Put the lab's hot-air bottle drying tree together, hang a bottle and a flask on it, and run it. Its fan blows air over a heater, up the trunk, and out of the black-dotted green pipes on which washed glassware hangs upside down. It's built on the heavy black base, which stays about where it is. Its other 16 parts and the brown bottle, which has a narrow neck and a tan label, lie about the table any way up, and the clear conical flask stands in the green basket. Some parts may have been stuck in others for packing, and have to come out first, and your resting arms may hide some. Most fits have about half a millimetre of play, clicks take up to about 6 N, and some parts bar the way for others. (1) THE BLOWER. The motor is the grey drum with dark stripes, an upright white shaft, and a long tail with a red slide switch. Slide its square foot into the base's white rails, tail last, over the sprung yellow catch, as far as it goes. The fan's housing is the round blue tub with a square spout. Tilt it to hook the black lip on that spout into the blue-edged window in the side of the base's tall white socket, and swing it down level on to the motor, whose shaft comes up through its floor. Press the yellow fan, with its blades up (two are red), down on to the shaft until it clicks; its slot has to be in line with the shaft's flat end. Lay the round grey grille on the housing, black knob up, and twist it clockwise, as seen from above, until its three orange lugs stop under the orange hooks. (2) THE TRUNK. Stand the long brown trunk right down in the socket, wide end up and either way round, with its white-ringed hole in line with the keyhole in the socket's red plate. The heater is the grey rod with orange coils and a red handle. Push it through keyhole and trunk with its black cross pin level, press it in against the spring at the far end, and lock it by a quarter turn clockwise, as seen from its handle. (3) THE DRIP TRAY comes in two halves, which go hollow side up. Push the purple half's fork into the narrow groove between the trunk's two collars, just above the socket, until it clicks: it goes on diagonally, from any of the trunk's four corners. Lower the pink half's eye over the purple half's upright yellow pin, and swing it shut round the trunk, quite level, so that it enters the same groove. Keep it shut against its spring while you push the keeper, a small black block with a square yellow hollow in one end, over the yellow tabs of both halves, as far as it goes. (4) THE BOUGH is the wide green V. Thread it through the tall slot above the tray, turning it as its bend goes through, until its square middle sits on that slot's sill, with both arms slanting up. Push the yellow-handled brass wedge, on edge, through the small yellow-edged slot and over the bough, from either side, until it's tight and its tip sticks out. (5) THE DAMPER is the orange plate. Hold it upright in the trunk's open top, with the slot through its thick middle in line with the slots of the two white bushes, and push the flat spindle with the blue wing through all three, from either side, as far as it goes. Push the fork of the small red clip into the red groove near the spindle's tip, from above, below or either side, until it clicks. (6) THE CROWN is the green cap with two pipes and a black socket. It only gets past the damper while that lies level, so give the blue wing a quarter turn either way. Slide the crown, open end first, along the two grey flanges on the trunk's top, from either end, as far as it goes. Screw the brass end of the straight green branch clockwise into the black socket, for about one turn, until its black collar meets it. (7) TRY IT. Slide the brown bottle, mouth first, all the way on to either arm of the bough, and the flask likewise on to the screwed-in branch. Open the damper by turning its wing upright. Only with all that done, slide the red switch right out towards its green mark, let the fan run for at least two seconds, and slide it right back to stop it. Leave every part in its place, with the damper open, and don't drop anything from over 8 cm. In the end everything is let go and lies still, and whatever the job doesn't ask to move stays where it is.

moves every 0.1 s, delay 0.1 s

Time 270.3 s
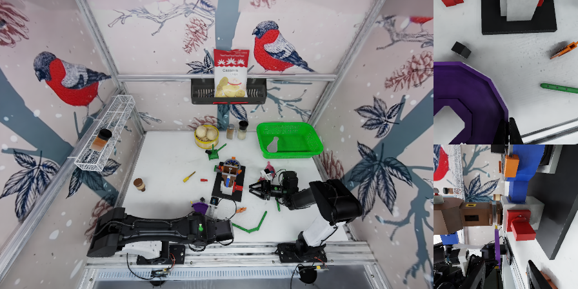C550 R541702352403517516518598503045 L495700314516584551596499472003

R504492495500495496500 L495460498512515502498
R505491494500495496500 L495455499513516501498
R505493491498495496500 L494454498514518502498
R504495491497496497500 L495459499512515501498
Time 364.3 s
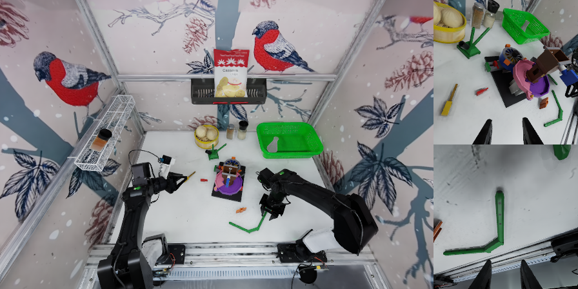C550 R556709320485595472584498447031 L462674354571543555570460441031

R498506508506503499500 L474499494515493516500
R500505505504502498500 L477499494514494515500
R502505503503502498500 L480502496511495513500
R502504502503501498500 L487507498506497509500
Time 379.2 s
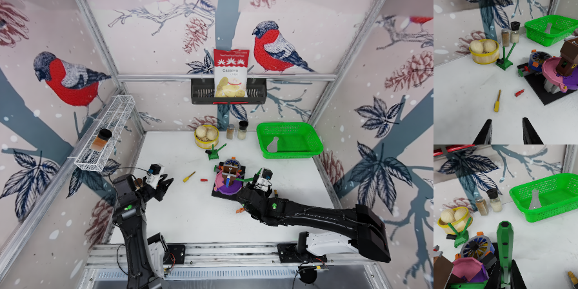C550 R545672355516526595596519479010 L448669350553537576582500443031

R500502499
R501502498
R501502498
R501502498
R501503499
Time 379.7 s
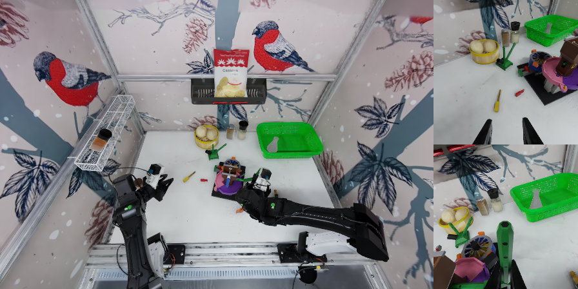C550 R544672355516525595596519478010 L448669350553537576582500443031

R501503499
R501502499
R501502499
hold
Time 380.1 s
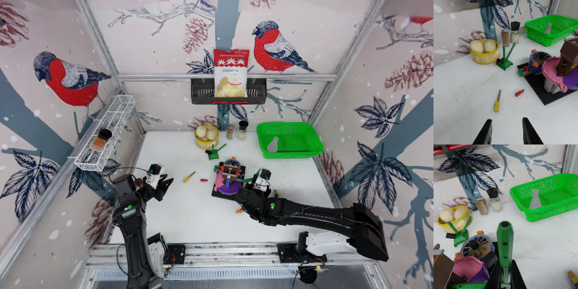C550 R545673354517526595596517478010 L448669350553537576582500443031

hold
hold
R495500501
R490500502
R486499504
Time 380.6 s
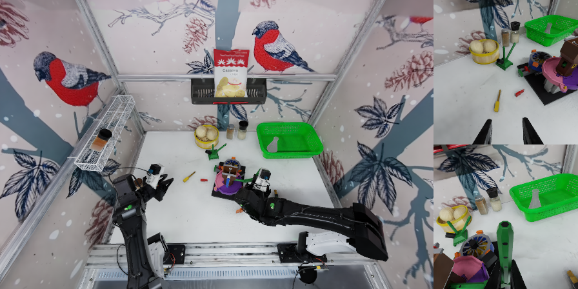C550 R544673354517526595596516478010 L448669350553537576582500443031

R484498504
R485497504
R485498503
R490498502
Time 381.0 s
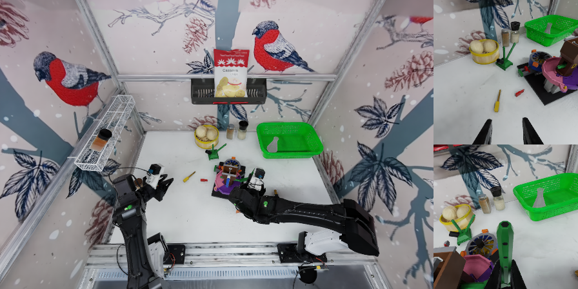C550 R538673356517526595596516479010 L448669350553537576582500443031

R491498502
R492498502
R491498502
R494499502
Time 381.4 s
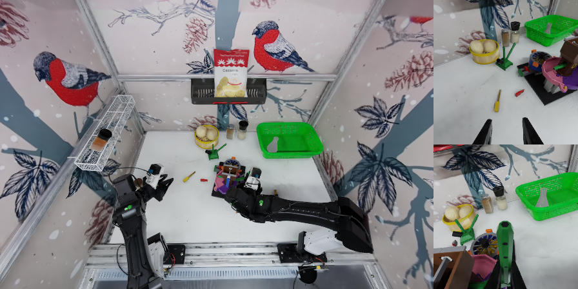C550 R535673356517526595596517479010 L448669350553537576582500443031

R495499502500500502491
R495500502
R493500502501500503491
R492500502501500503491
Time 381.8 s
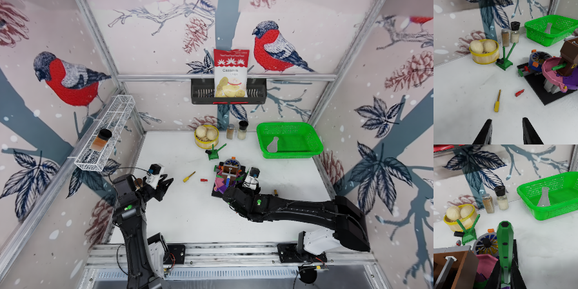C550 R534673357517526595596517479010 L448669350553537576582500443031

R493499502501500503491
R495497502501500503491
R497497501501500503491
R497497501501500503491
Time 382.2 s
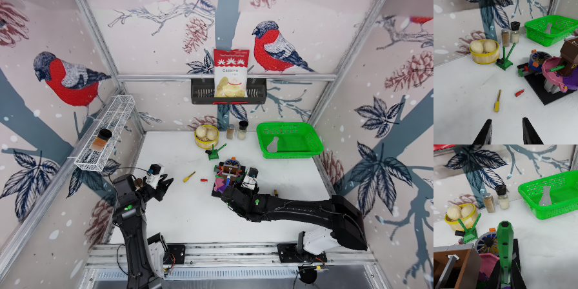C550 R533674357516526595596518479010 L448669350553537576582500443031

R498497501
R498497501
R498498501
R498498501
hold
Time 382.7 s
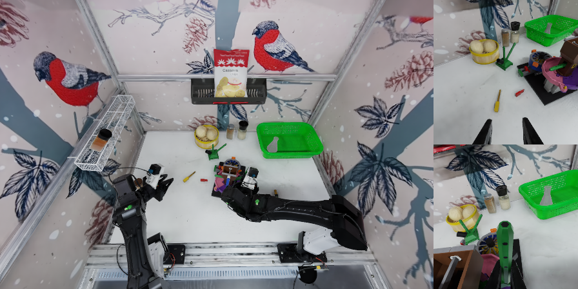C550 R533673357516526595596520479010 L448669350553537576582500443031

hold
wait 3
R500502500500500501491
R499503500500500503491
R499504501500500504491
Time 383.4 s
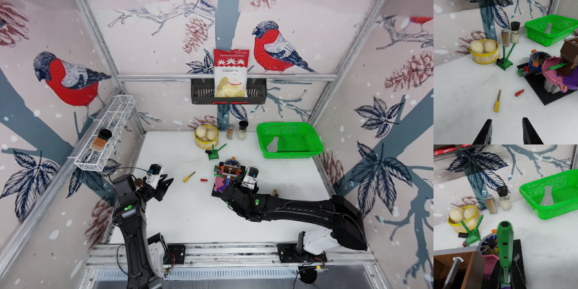C550 R532673357516525595595521479010 L448669350553537576582500443031

R499505501500500505491
R499506501500500506491
R499507501500500507491
R499507501500500507491
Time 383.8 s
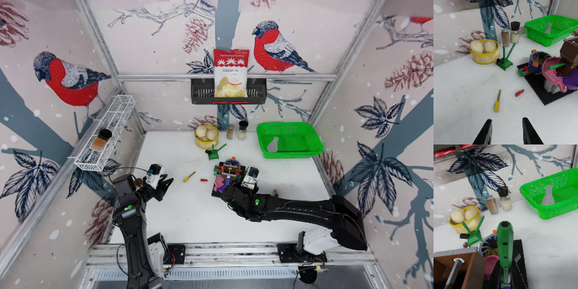C550 R532673357516525596595523478010 L448669350553537576582500443031

R498507501500499506491
R498507501500499506491
R498507501499499506491
R497506501499499505491
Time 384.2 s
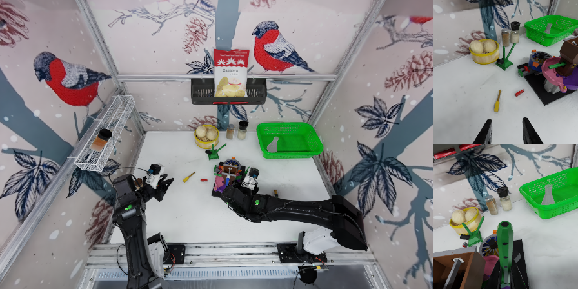C550 R532673357516524596595524478010 L448669350553537576582500443031

R497506500499498505491
R497506500499498505492
R496505500498498504491
R496504500498498503492
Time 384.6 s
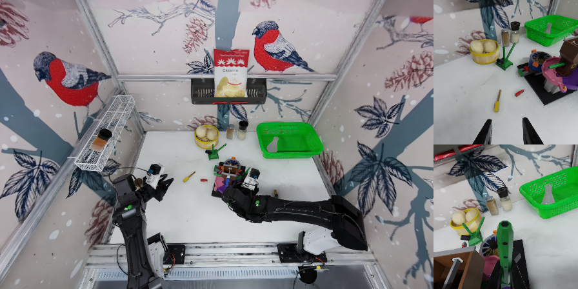C550 R533673357516524596594526478010 L448669350553537576582500443031

R496504500498498503492
R496504500498498503492
R496503500498499503492
R496503500498499503492
R496503500498498502492
R496502501
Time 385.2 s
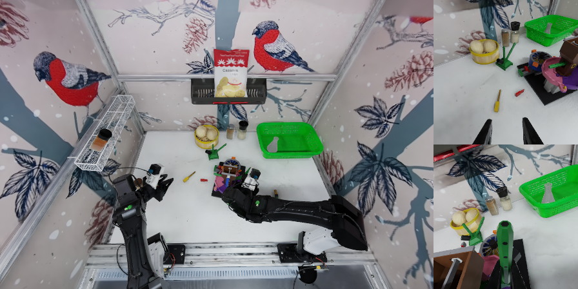C550 R533674357516524596594527478010 L448669350553537576582500443031

R496502501
R496502500
R496502500
R496502501
R496502501
R496502500
R497502500
R497502500
R498502499
R498502499
R497502498
R497502498
R497502498
R497502499
R497502499
R497502499
R497502499
R497502499
R497501499
